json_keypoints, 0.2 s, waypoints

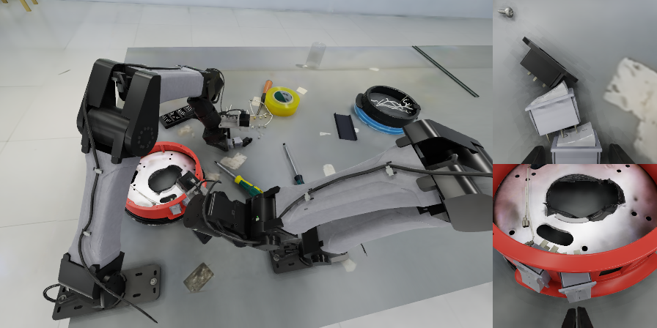R 138 38 58, 58 47 -66, 63 -78 -1, 3. L 380 -71 17, -13 -44 -89, -96 27 1, 50. Camera -80 1 555, 55 -18 -81, -19 -98 9
{"right": {"points": [68.4, -18.3, 137.6, 130.6, 47.4, 58.0, 145.0, 29.5, 57.8]}, "left": {"points": [395.7, -18.3, 124.3, 346.4, -61.3, 17.8, 413.8, -79.9, 17.1]}}

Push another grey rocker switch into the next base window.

{"right": {"points": [74.4, -8.4, 142.0, 137.9, 55.4, 61.9, 151.8, 37.4, 61.8]}, "left": {"points": [396.3, -18.1, 126.0, 346.9, -61.2, 19.5, 414.4, -79.8, 18.8]}}
